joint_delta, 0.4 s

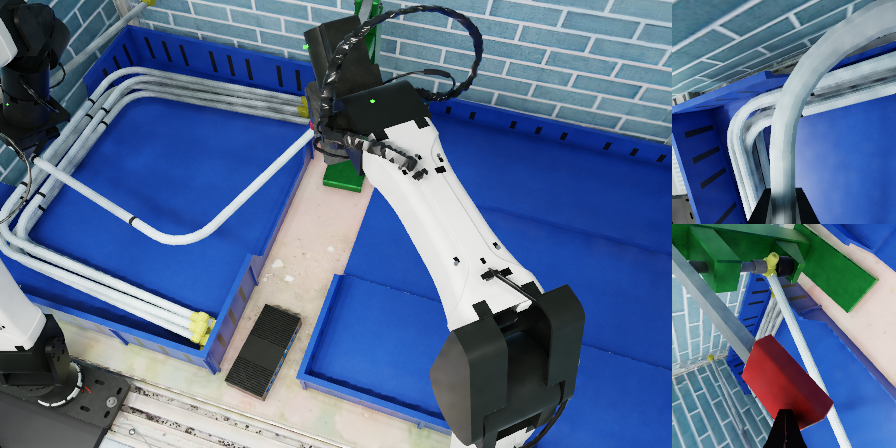R joints 39 105 106 -46 6 92, 407 -1 274, 61 36 -71, -58 -40 -71, 0. L joints 18 106 97 -86 -26 -55, 289 472 175, -21 39 -90, 91 -26 -33, 13. Camera -63 -160 800, 50 17 -85, 29 -96 -1

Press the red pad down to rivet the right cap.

R522367426613548479500 L501498526471490505487
